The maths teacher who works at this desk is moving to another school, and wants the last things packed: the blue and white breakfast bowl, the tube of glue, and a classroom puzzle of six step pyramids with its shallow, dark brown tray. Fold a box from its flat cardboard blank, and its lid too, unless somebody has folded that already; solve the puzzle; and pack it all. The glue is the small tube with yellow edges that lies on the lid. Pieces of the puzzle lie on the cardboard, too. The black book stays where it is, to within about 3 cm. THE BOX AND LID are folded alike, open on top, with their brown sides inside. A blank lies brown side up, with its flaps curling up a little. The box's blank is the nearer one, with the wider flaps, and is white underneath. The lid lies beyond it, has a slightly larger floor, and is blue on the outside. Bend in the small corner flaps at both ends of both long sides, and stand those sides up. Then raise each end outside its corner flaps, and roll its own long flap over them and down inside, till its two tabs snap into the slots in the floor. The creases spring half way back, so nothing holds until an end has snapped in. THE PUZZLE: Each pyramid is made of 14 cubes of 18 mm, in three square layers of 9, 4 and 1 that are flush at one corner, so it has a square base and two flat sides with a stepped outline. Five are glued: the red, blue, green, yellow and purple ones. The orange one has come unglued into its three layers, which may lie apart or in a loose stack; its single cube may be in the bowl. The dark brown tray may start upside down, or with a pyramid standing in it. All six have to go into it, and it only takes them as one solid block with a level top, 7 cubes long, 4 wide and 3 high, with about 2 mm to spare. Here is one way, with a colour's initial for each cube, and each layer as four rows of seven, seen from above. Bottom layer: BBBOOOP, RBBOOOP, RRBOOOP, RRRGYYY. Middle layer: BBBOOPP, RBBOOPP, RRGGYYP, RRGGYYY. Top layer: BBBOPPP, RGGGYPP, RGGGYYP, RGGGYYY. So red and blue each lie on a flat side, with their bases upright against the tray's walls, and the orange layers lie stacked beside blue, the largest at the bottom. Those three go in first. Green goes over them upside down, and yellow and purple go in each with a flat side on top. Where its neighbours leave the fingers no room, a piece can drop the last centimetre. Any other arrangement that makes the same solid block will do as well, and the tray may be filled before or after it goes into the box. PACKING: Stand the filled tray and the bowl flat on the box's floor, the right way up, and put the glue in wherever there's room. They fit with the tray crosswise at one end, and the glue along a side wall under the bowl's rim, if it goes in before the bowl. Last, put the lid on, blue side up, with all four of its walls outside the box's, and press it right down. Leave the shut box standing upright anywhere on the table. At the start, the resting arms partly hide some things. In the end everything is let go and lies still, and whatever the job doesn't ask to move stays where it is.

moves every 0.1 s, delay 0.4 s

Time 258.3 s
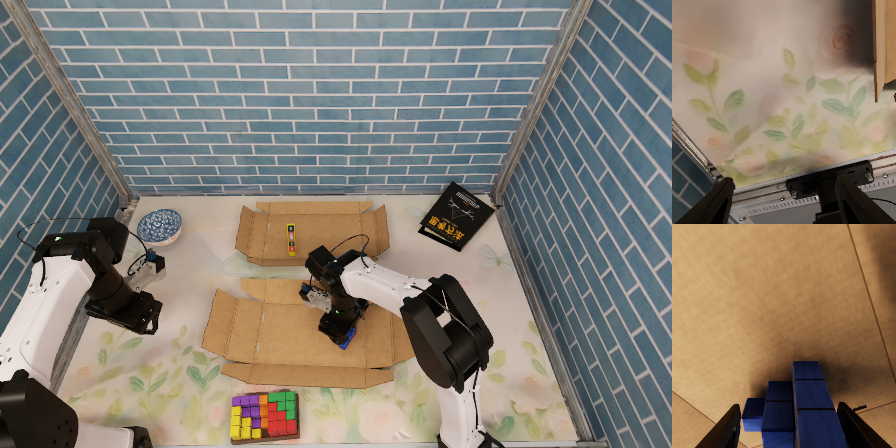C550 R503719352501600499552500585066 L400684336499600500595500468073

R499495502
R499495502
R499495502
R499495502
R499496502
R500498501
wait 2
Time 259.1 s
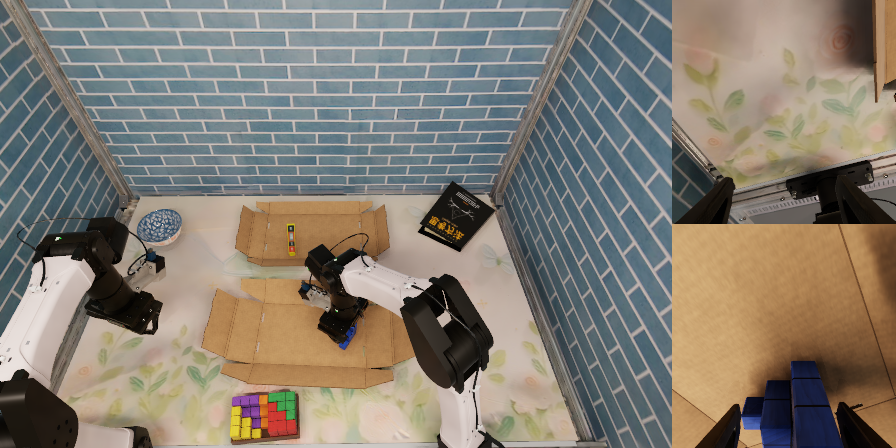C550 R503718352500600499552500585066 L400684336499600500595500468073

hold
R500499500500501500495
R500500500500501500495
R500499500500501500490
R500499500501501500490
R500500500501501500490
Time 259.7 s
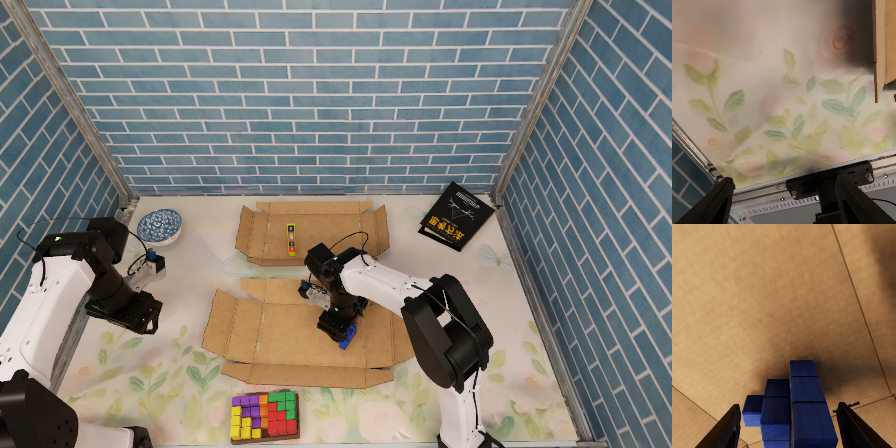C550 R503718352500600499552500585065 L400684336499600500595501468073

R500500501501501500490
R499500500500501500490
R499500500500501501490
R499500500500501501490
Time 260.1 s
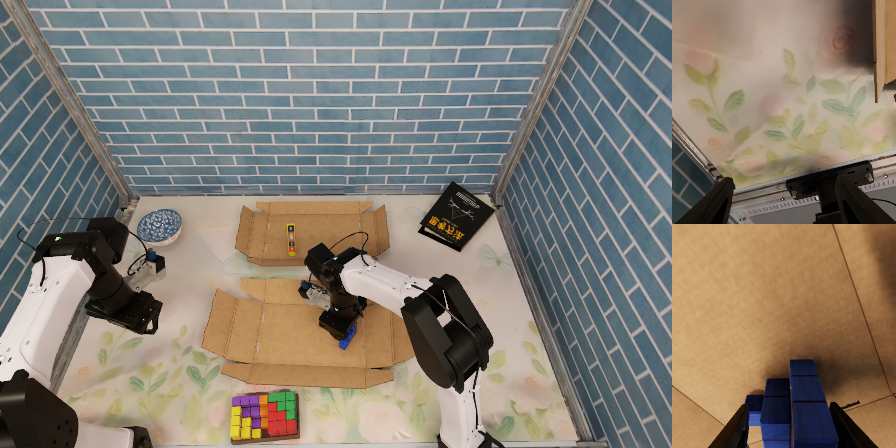C550 R503718352501600499552500585052 L400684336499600500595501468073

R499500500500501501490
R499500500500501501490
R499500500500501501490
R499500500500500501495
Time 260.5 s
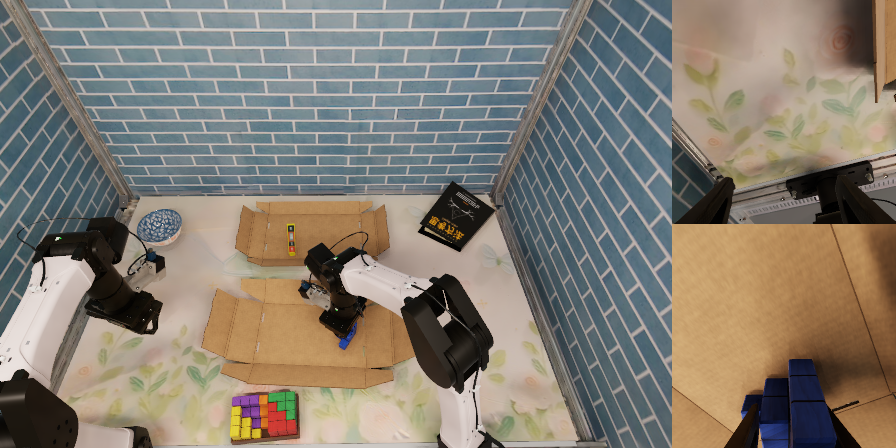C550 R503718352501600500552500585037 L400684336499600500595501468073

R499500500500500501495
R499500500500500501495
R499500500500500501505
hold
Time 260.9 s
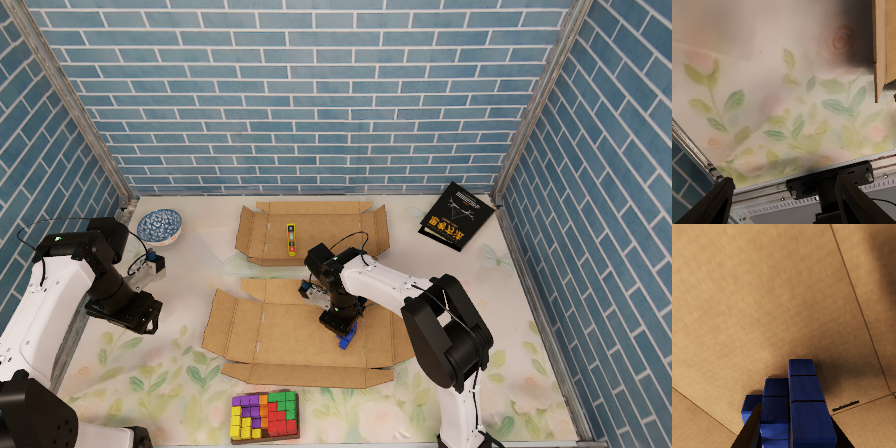C550 R503718352501600500553500585035 L400684336499600500595501468073

hold
R498481500501499500500
R497462500502497500500
R493452498507490497500 L530491503502490489500
R490449493512482493500 L559482506505480478500
R489454486519470487500 L581476507502472468507
R488458485525461482500 L588474505497466463507
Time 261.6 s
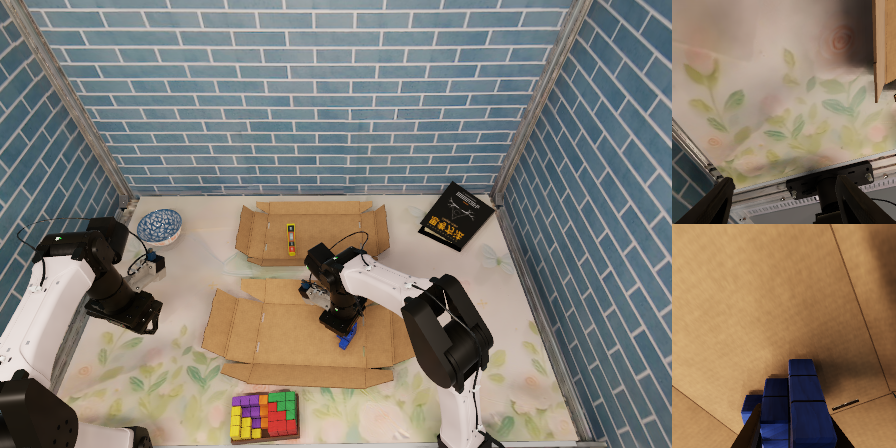C550 R502716353501600499553500585035 L400684336499600500595501468073

R489461489529458479500 L589473505489464461508
R492464493531458479500 L590473505482465460500
R493466498532459479500 L590472505474467461506
R492464501533459479500 L590472505468470462500
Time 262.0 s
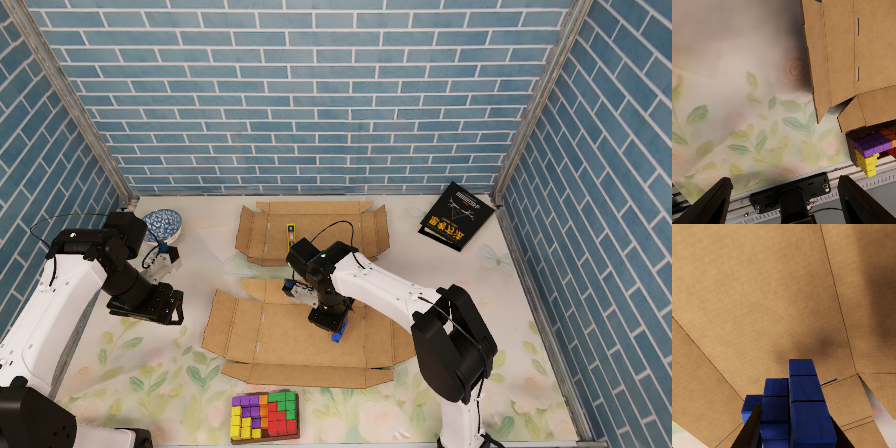C550 R495703349505599515530484594035 L419680339521598505597480484079

R487460503535459480500 L590470505462475465506
R484458503535458481500 L590468504458478466500
R482457502535459482500 L562474503469485475500
R480455502536459482500 L534482501480490484500
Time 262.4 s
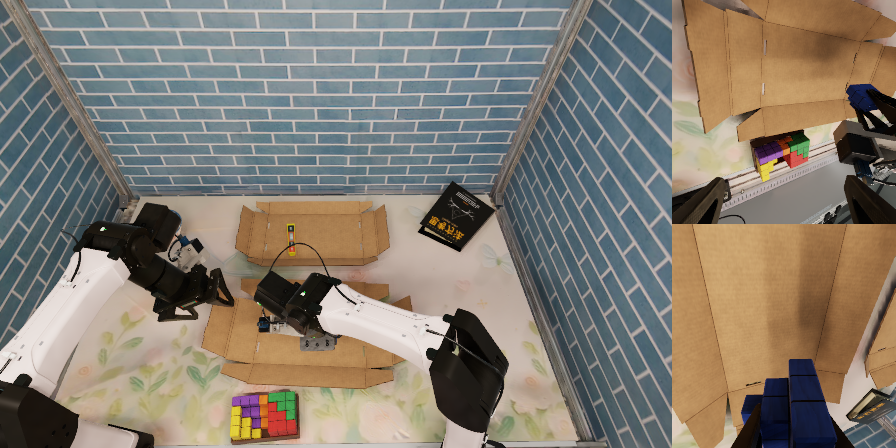C550 R491694343508589544483458589035 L446673341554584498583447519087

R478454501536459483500 L512486500490494491500
R477453500536459483500 L505490501495496495500
R482461504528472488500 L503493501497498496500
R487468506520484494500 L501494501498498497500
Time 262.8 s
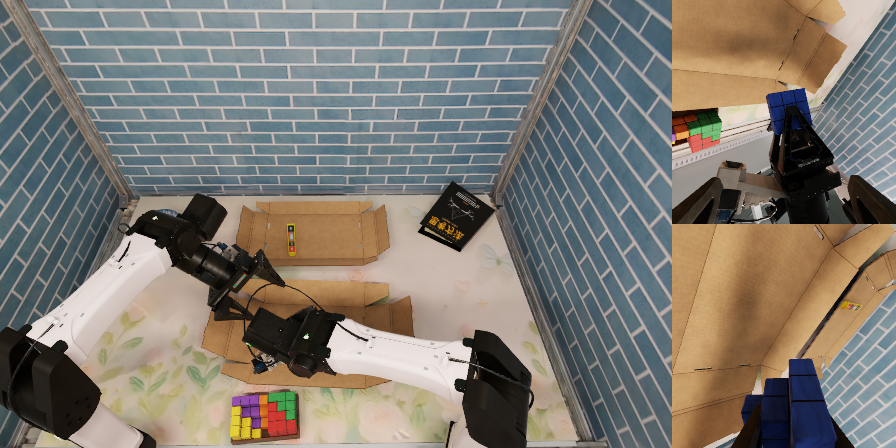C550 R485686339495573569441443557035 L468668342574565485563439548090

R492477510512495499500 L498494501
R497485509508499501500 L495494500499498499500
R500489507506501501500 L495494500
R501490506505502501500 L496495500
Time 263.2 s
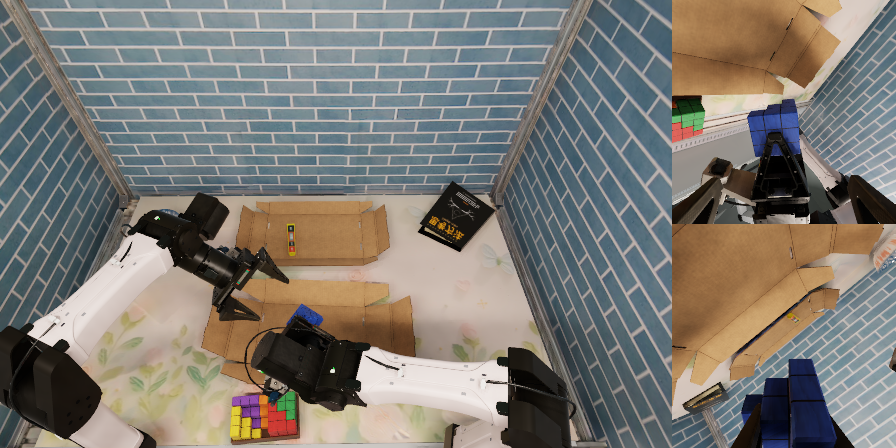C550 R480678338477557579421442519035 L469666341576563484560440553090

R502491505505502501500 L497496500
R502491505505502501500 L497496499
R502491505505502501500 L497496499
R502491505505502501500 L497496499
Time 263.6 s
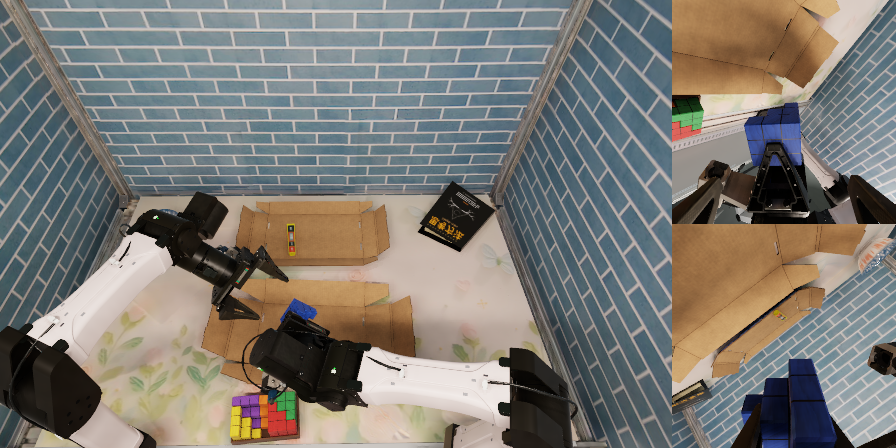C550 R478677338475555580420442515035 L469666342577562485560440553090

R502491506505502501500 L497496499
R502492505504502501500 L497496499
R502494503502501501500 L497496499
R502496502 L498496499
R502496502 L499496498
R502496502 L500496498
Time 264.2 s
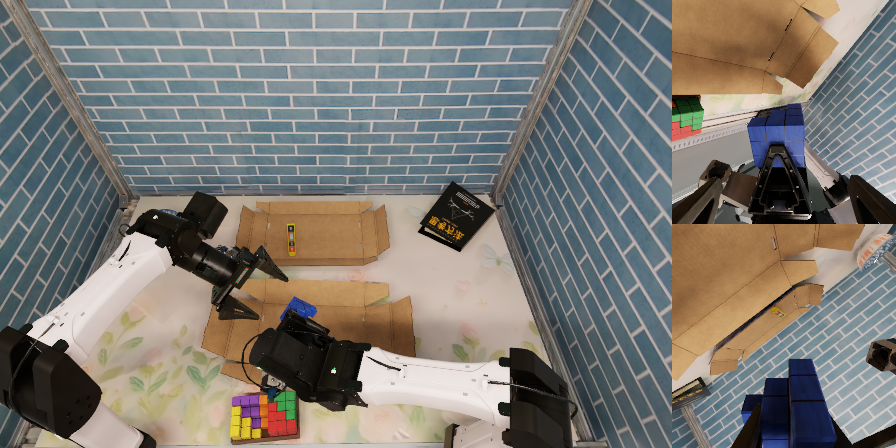C550 R478676339476553582420442514035 L468666342577562485559440554090

R502496501 L500496498
R501496501 L500496498
R501496501 L500496498
R501496501 L500496499
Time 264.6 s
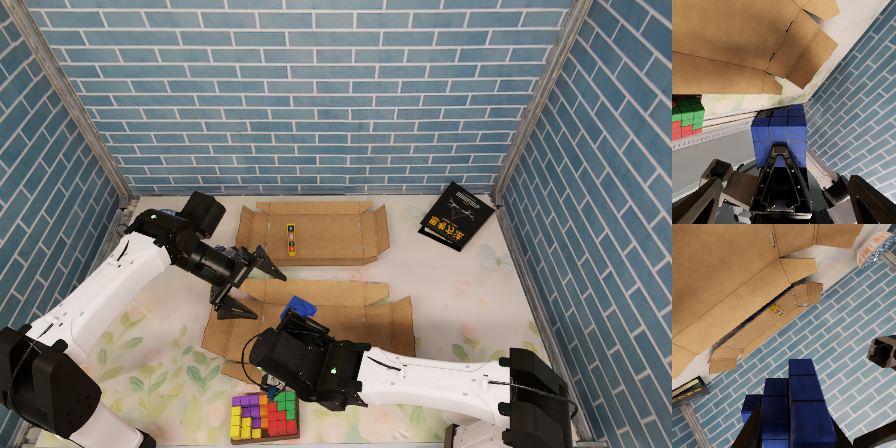C550 R478676339476552582420442514035 L468666342577562485559440554090

R501496501 L500497499
R501496501
R501496501
R501497501
R501497501
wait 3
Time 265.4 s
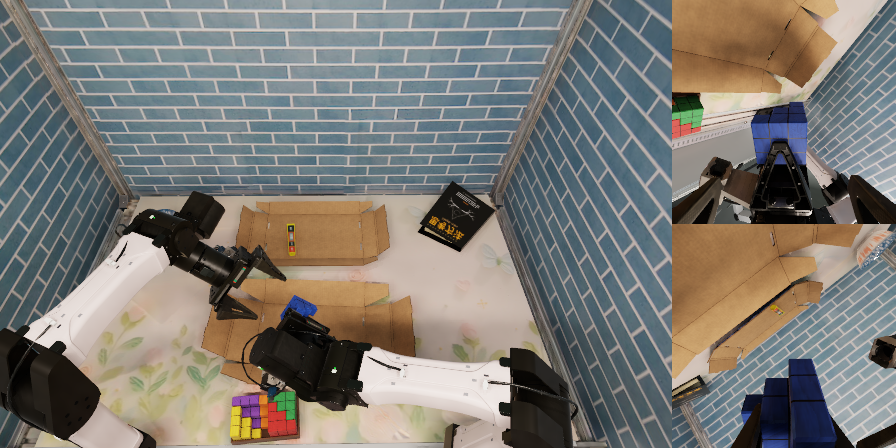C550 R478675339476552582420441514035 L468665342577562485559440554090

hold
L505505498500499498500
L510510497500498497500
L514515496499498498500
L517517498
L518516501
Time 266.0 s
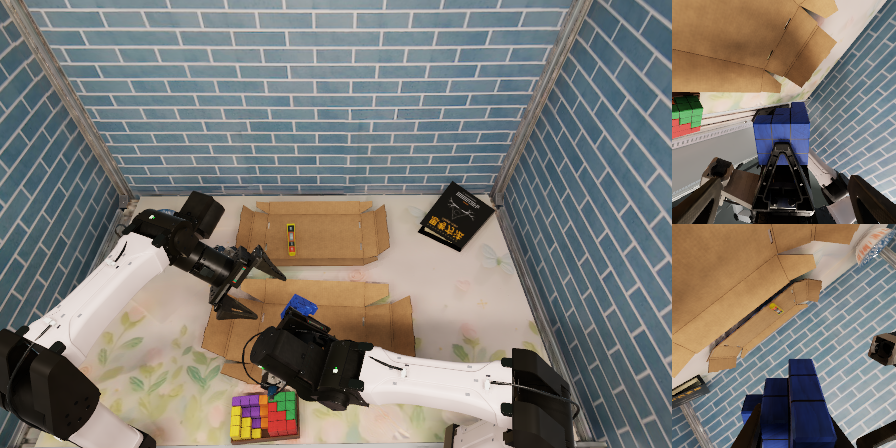C550 R479675340476552582420441514035 L468665342577562485558440554090

L517517501502499500500
L516516502
L516516501
L511512503502499502500
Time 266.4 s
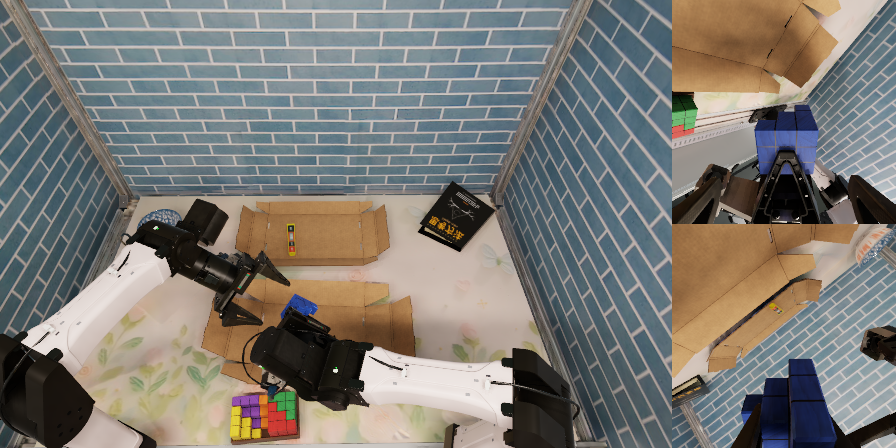C550 R479675340476551582420441514035 L471668340579560486556440556090

L506510503502499502500
L504508503
L503507501500500501500
L503507500
